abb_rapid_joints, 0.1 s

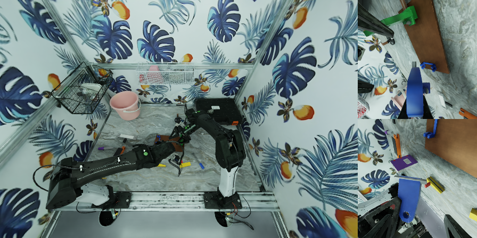R joints 22 114 91 -67 -55 16, 301 -36 156, -31 77 -56, -5 -60 -80, 72. L joints -56 88 64 -37 -37 65, 259 36 158, 70 -5 -71, -63 42 -66, 12. Camera -56 -61 808, 63 0 -78, 0 -100 0
T_ROB_R: MoveAbsJ [21.9,113.8,91.3,-66.6,-55.0,15.9], vmax, fine, tool0;
T_ROB_R: g_MoveTo 71.6;
T_ROB_L: MoveAbsJ [-55.7,87.8,63.7,-36.7,-36.8,65.1], vmax, fine, tool0;
T_ROB_L: g_MoveTo 12.5;

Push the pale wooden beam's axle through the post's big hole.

T_ROB_R: g_MoveTo 72.6;
T_ROB_L: MoveAbsJ [-52.2,83.2,60.7,-36.8,-28.4,54.0], vmax, fine, tool0;
T_ROB_L: g_MoveTo 0.0;
